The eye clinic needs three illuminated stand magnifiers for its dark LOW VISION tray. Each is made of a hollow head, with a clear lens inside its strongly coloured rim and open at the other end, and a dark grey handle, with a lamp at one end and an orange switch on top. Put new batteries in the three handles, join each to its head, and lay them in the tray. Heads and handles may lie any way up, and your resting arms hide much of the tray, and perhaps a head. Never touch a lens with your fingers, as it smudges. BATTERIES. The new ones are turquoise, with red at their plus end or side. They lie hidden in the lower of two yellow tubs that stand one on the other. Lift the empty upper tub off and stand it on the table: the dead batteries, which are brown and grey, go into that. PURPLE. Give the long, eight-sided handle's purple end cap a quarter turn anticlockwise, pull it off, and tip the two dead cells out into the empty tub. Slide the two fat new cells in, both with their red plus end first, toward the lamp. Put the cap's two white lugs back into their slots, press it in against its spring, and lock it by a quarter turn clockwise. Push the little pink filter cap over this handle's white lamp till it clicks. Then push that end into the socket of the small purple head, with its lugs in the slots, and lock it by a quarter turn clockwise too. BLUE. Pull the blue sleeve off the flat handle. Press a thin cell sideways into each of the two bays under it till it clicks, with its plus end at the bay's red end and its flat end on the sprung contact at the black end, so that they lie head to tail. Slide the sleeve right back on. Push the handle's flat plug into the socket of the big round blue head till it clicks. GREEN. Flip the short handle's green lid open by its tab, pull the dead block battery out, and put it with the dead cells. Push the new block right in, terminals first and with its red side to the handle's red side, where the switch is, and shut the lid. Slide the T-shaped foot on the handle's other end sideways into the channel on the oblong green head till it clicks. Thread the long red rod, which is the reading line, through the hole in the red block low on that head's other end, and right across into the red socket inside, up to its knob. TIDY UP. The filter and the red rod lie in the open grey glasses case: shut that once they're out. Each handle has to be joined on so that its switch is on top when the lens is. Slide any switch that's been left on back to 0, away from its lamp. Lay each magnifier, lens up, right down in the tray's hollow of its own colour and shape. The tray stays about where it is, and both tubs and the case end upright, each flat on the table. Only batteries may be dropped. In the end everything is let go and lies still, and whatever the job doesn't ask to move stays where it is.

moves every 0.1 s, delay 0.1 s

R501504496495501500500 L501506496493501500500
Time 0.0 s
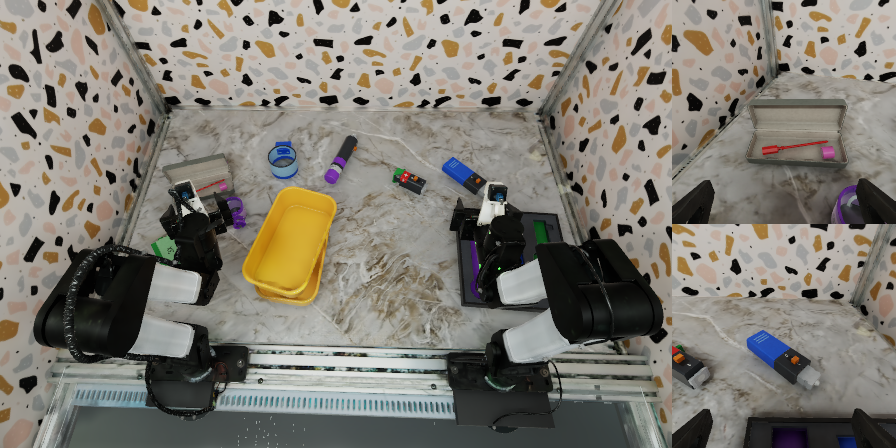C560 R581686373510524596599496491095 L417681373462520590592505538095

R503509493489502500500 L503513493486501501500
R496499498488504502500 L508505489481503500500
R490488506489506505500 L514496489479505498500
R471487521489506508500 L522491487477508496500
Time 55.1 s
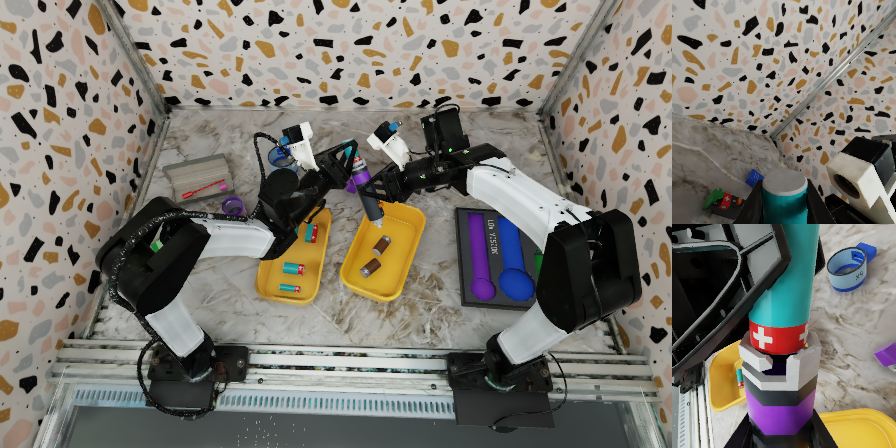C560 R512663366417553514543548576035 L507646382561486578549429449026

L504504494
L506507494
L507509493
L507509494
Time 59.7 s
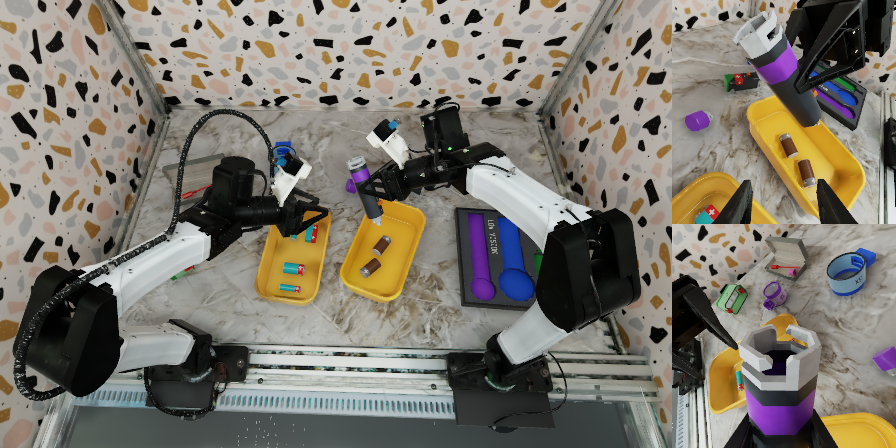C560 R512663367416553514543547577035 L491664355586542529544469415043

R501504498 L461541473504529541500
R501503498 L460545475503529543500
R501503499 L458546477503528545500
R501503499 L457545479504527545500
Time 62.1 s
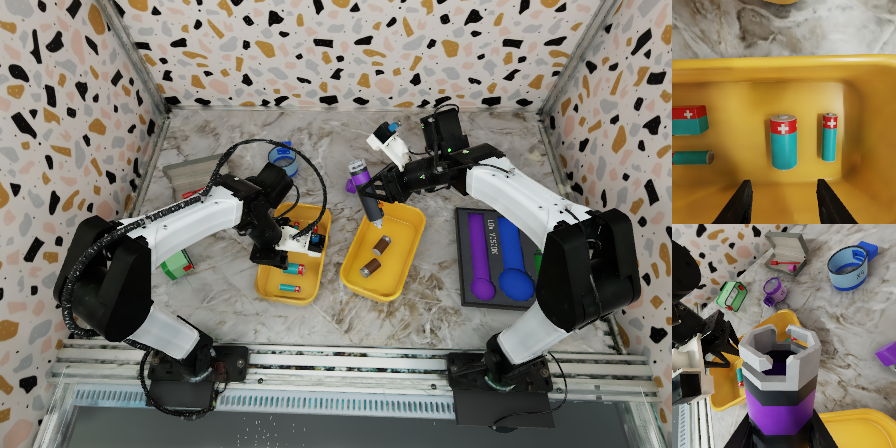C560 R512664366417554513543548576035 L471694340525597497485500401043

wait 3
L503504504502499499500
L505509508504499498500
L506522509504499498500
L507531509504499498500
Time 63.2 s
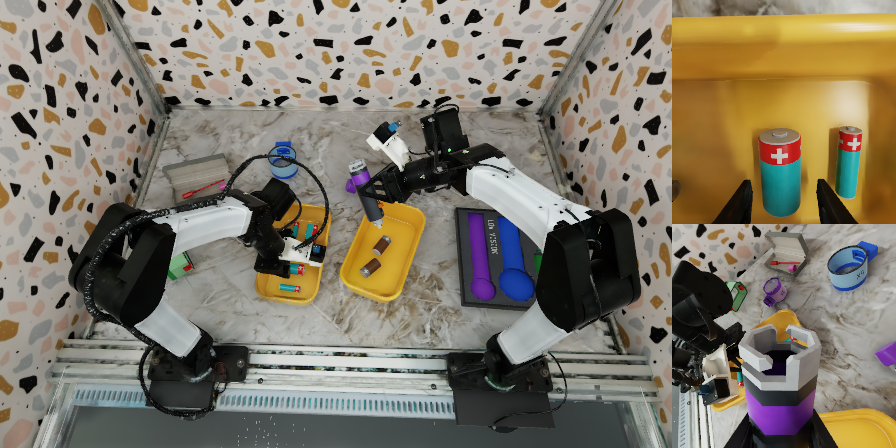C560 R512664366417554513543548576035 L471707339524597495485499401043

L503505502
L503502501
L503501500
L503501500
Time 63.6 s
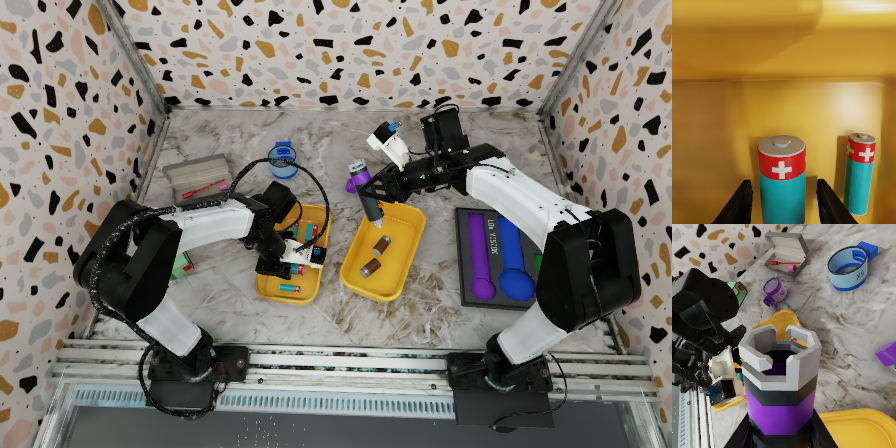C560 R512664366417554513543548576035 L471709340524597496485499401043

L503501499
L502501499
L502501499
hold
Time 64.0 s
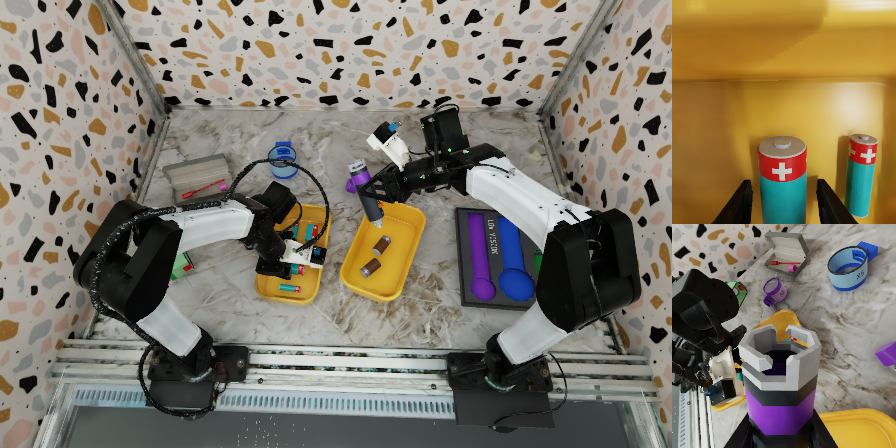C560 R512664366417554513543548576035 L471709340525597496485500401043

L502499500
hold
hold
hold
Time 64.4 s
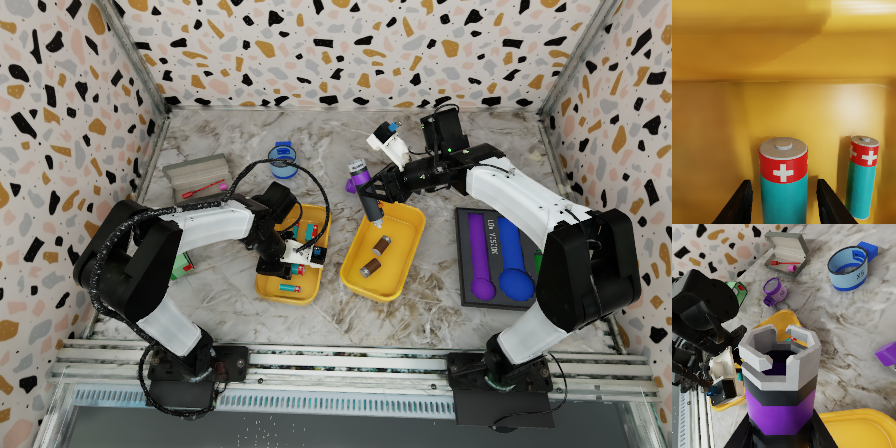C560 R512664366417554513543548576035 L471709340525597496486500401043

hold
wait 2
R500505489501491499490 L500500500500500500468
R501511478501482497490 L500500500500500500468
R500515468501469496490 L500500500500500500483
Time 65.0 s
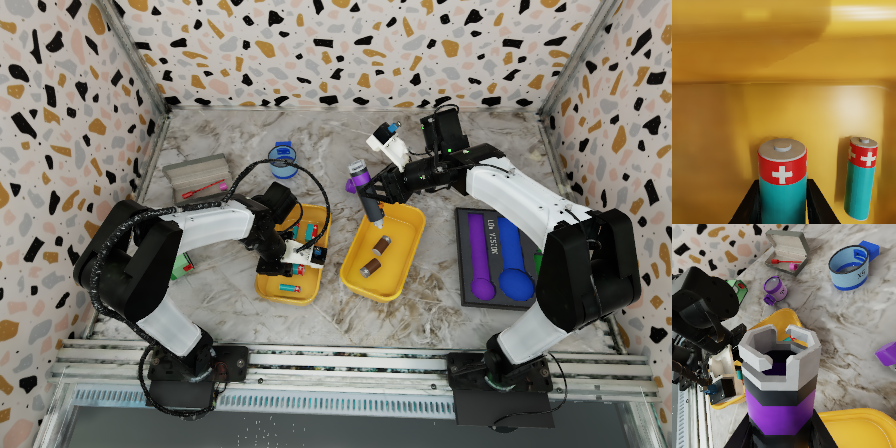C560 R513664365417554512541546578035 L472709340525597496486500401028

R497517463501459496490 L499500499499500500487
R493518467501456496490 L498498497498500501487
R493520467499455496490 L497497496498500501487
R492516472497464497490 L494488495497499502490
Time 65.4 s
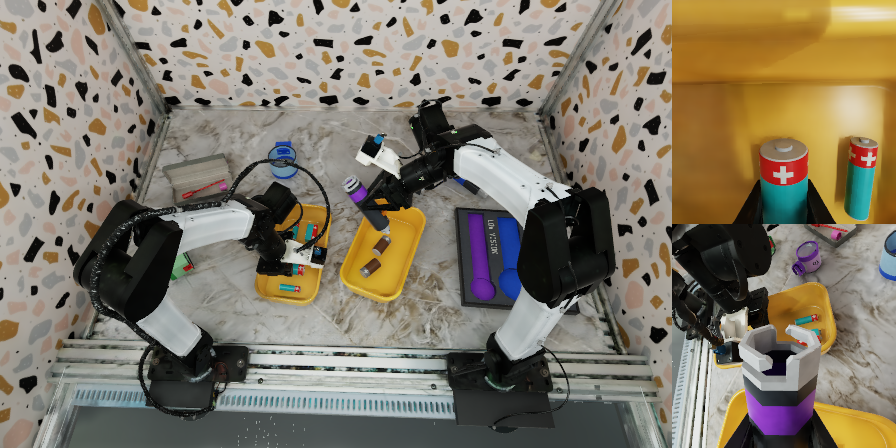C560 R511669359421561487515539591035 L471709339525597496486500401026

R492512479496474498490 L492480494497499503490
R495508485495486499490 L491464498501501505490
R497505490494494499490 L493450507507503507490
R498505493493498499490 L497435522520508511490
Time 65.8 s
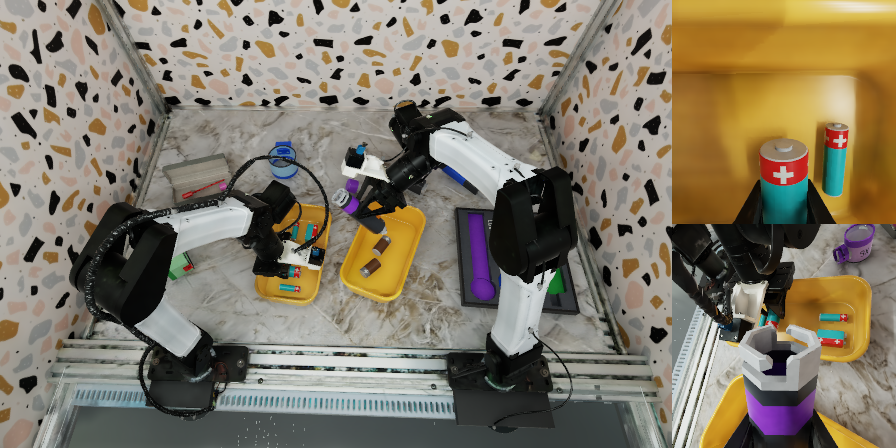C560 R508671356428563471492535593035 L470704338521597493486496401026

R498505495492499499490 L499429530529512516490
R498505495492499499490 L503424535537516519490
R499505495492499499490 L505421541542517521490
R499506495492499499490 L509421545545518521490
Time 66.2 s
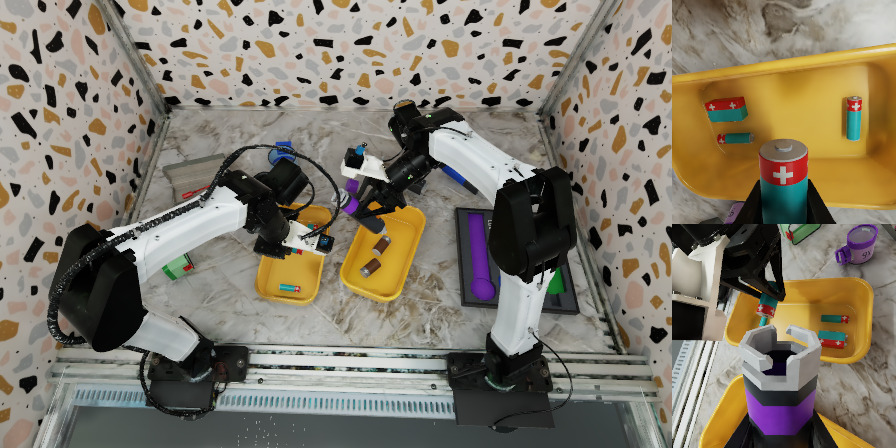C560 R508671356428563470491534594035 L474684345512598518471521407026

R499506494492499499490 L512420548548518521490
R499505495492500499490 L513424547549517520490
R499502495494500500490 L516425547550517518490
R498498496497500501490 L517430543547515514490
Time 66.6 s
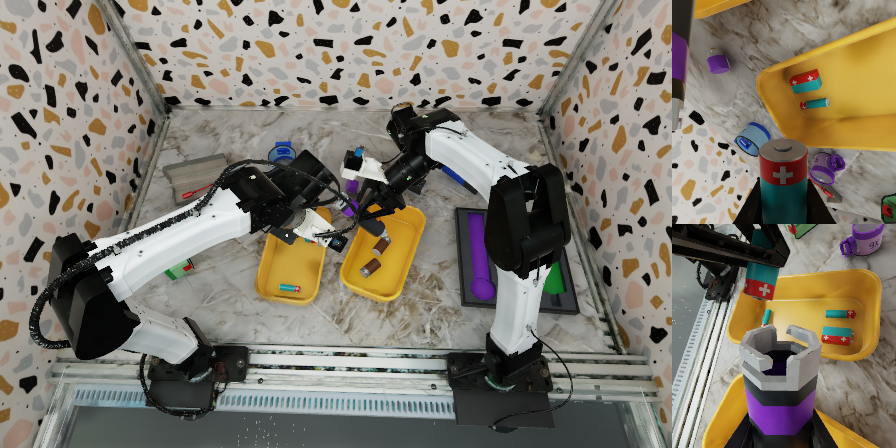C560 R508673356429562467491539592035 L481667354506585553445547431026

R498497498 L518434539544513511490
R499498499 L516454527534508507490
L515471517525504504490
L512482510516501500490
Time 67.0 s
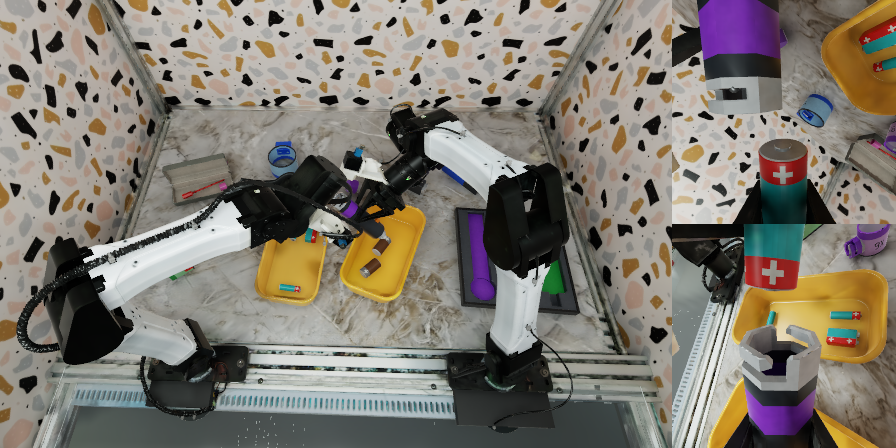C560 R508673355429561465491541591035 L487658361509564576429558460026

L509487507511499498490
L504487508508497497490
L502487508507497497490
L501487508507496497490
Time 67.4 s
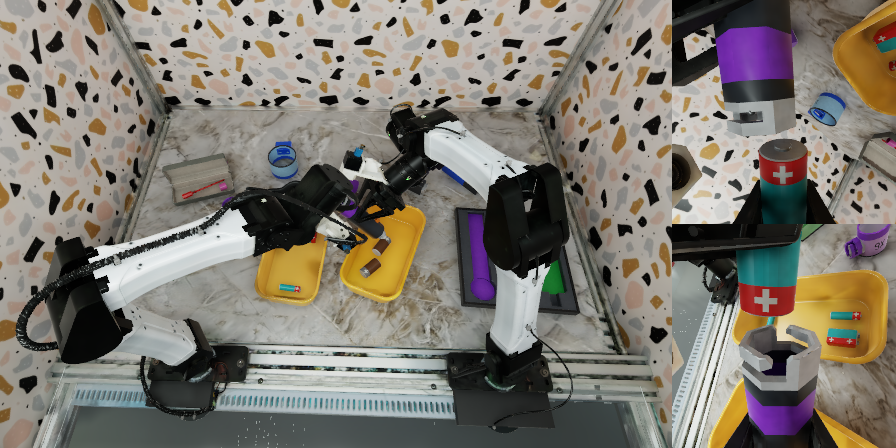C560 R508673355429561465491541591035 L490658361511561579427558465026

L501487508507496497490
L501487508507496497490
L500487508507496497490
L500488508506497497490
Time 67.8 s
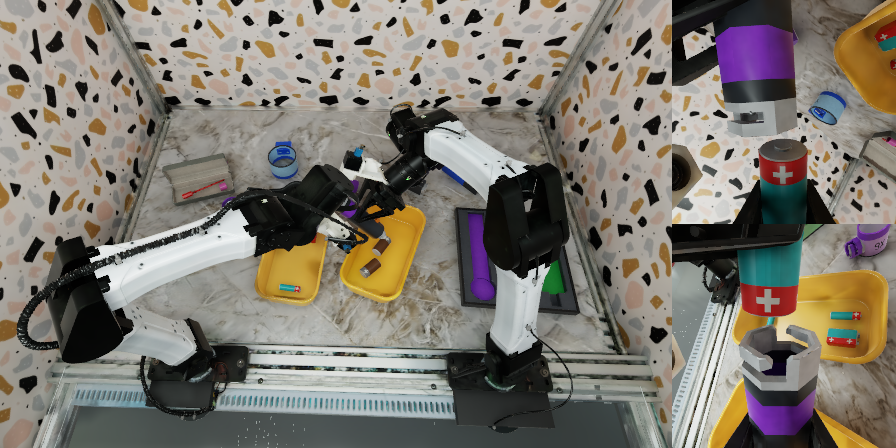C560 R508673355429561465491541591035 L490657362510559580427559465026

L501490506504498497490
L501493503503499498490
L500495502
L500497501
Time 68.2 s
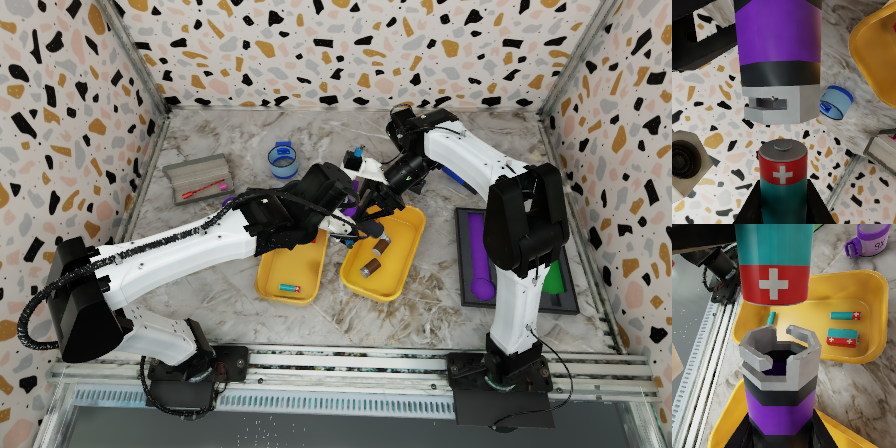C560 R508673355429561465491541591035 L490655363510556582429562466026

hold
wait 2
L501500500501499499490
L502501500502498498490
L504504500502498498490
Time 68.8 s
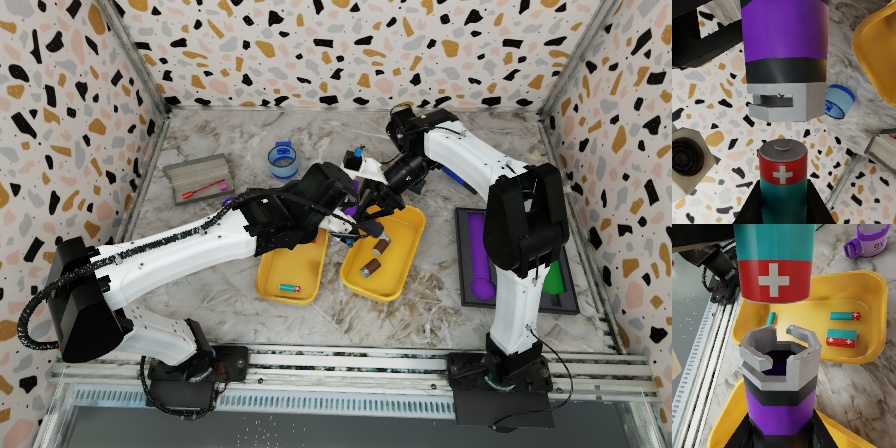C560 R508673355429561465491541591035 L490655363510555583430563467026

L505508499
L505512498
L505515497
L505515497498499501490
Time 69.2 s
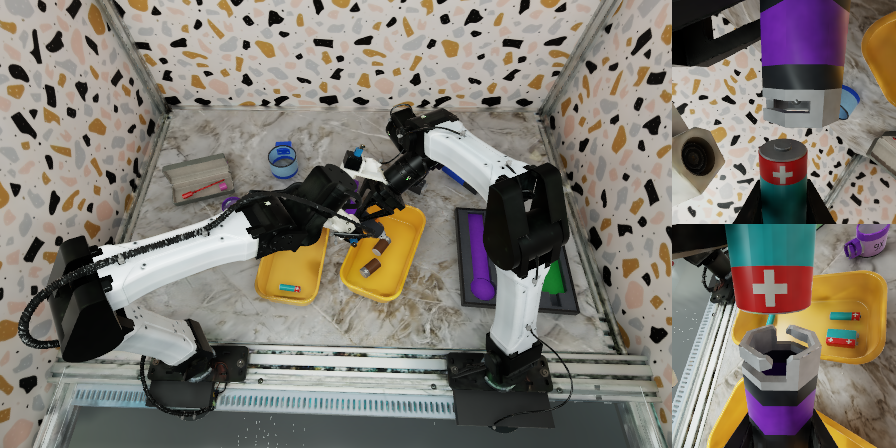C560 R508673355429561465491541591035 L492655363510553584431565468026

L504513497
L503512497
L501509497
L500508498
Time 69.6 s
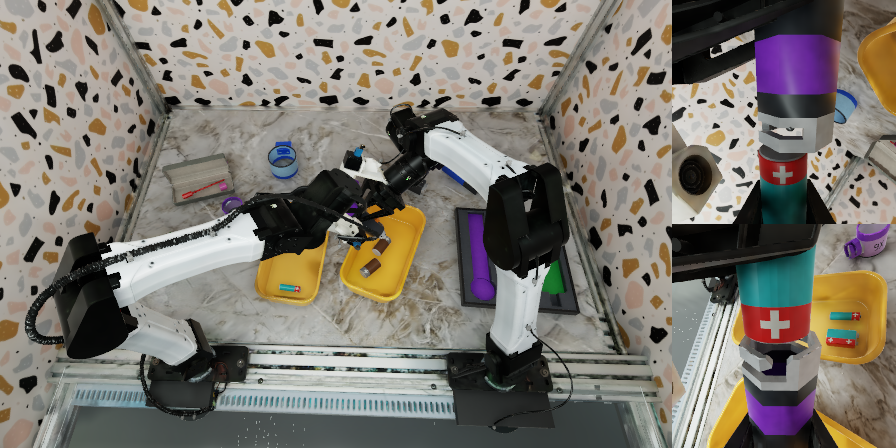C560 R508673355429561465491541591035 L493656363510553584431565467026

L499508498
L500508498
L500508498
L500507499
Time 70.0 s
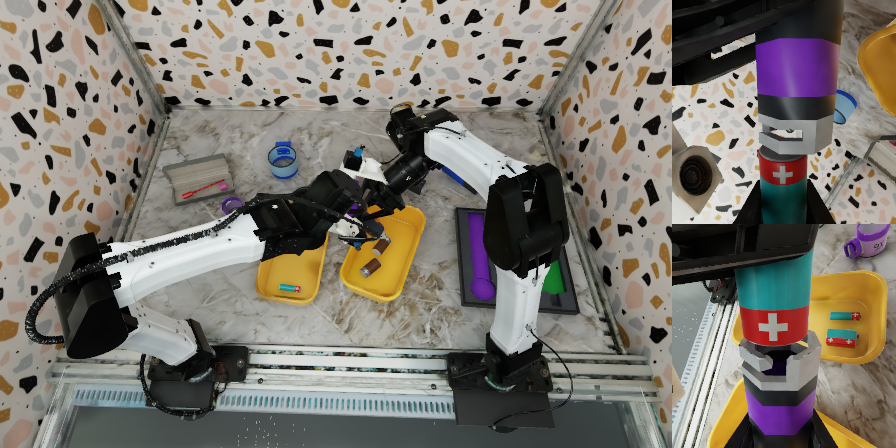C560 R508673355429561465491541591035 L493657363510553584431565467026

L499506499
L499503500
hold
hold
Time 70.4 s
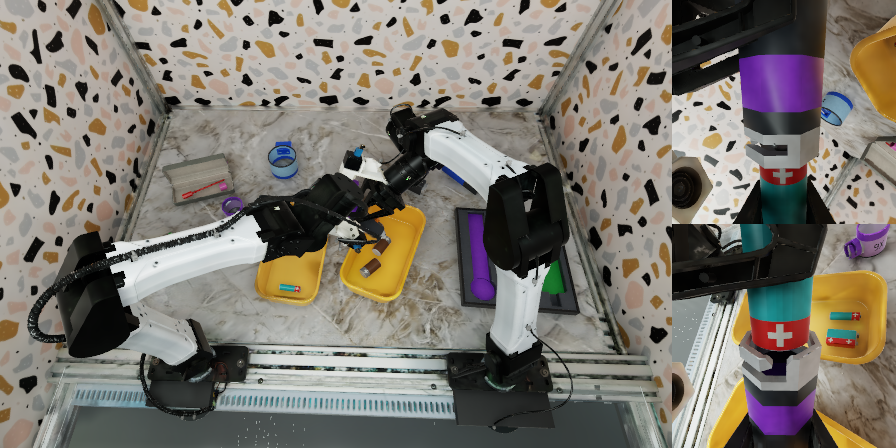C560 R508673355429561465491541591035 L493659362509554584431564466026

hold
L501499500
L501500500
L503501500
L504502500
L506503499
L508505499
L507504499
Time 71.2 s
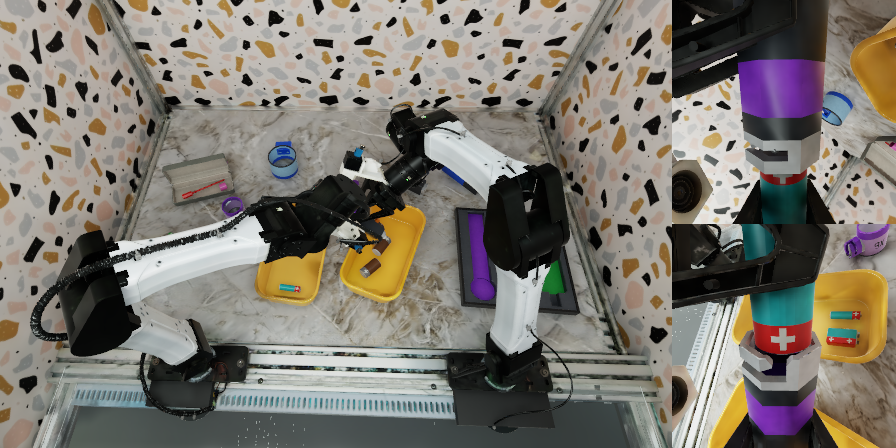C560 R508673355429561465491541591035 L493659362508554584431564466026

L509506498
R498498500 L510507497
R498498500 L511507497
R498497500 L511509497498503499490
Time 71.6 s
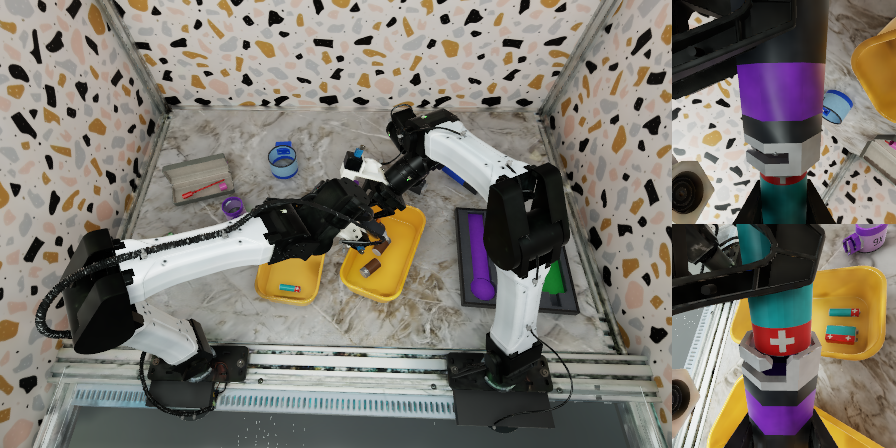C560 R508673355429562466492541591035 L494660362506552585431564466026

R498497499 L512510496497504499490
R497497499 L512510496497504499490
R497497499 L512510496497504499490
R500500500500500500490 L500500500500500500490
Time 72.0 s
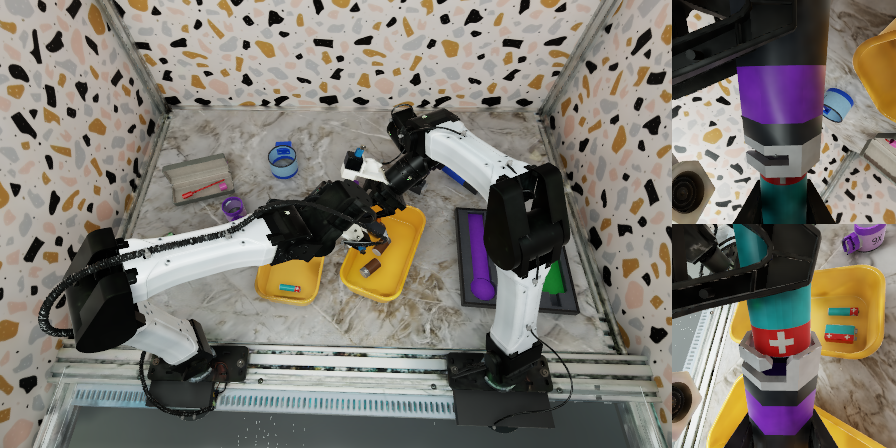C560 R509673355429562466492541591035 L494660362505551586431564466026

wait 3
L501501500499501499490
L501502501498503499490
L502502501497504498490
L503502500496506497490
L504502499495507496490
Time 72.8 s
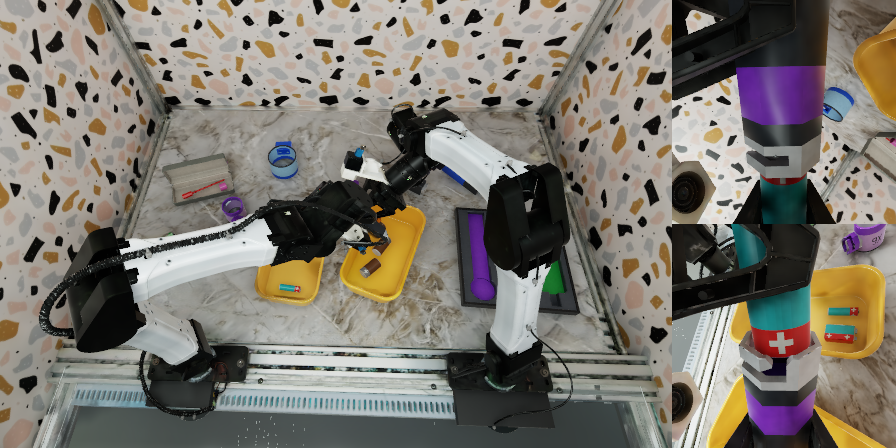C560 R509673355429562466492541591035 L494660362505551586431564466026

L503502499495507495490
L503502499496506496490
L504502499497505497490
L505503498498504498490
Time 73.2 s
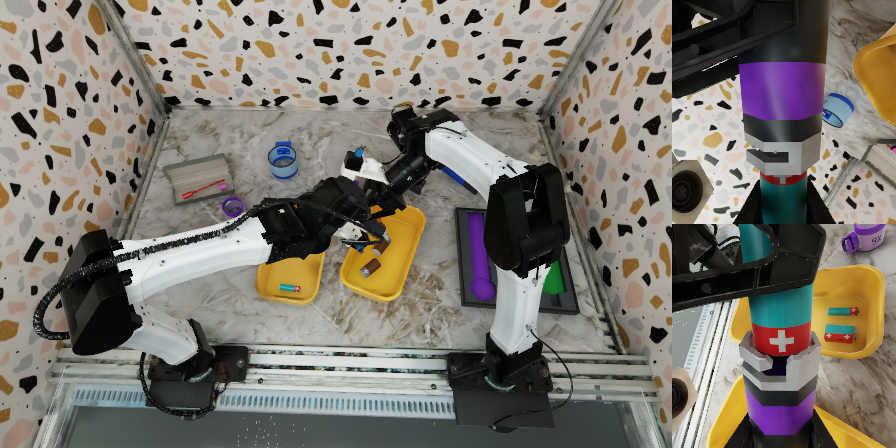C560 R509673355429562466492541591035 L494660363509553584432565466026

L507503497498504498490
L509505497498504498490
L510506497498503498490
L511508497498503498490
L513510497498503498490
L513511497498503498490
L514512496497503499490
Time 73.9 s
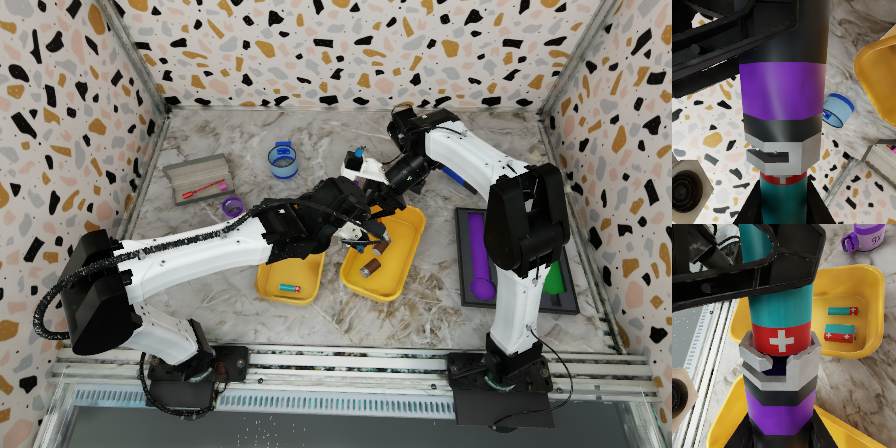C560 R509673355430562466492541591035 L494660363508553585432565466026

L515513496497504499490
L514513496497505499490
R498499499 L513511496496505498490
R498498499 L513511496496505498490
